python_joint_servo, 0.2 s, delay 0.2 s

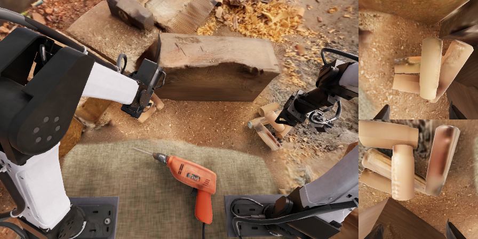R joints -29 128 68 -31 -10 100, 325 -396 137, 8 16 -98, -78 62 4, 67. L joints -27 124 58 -9 -22 -87, 372 135 151, 40 23 -89, 84 -48 25, 63. Camera 64 -5 768, 36 -2 -93, -1 -100 2
right.servo_j([-0.506, 2.231, 1.181, -0.539, -0.166, 1.741])
right.gripper.move(0.067)
left.servo_j([-0.465, 2.169, 1.016, -0.157, -0.391, -1.519])
left.gripper.move(0.063)

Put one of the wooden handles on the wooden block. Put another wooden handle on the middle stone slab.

right.servo_j([-0.514, 2.243, 1.204, -0.531, -0.167, 1.774])
right.gripper.move(0.066)
left.servo_j([-0.469, 2.176, 1.026, -0.145, -0.404, -1.526])
left.gripper.move(0.062)
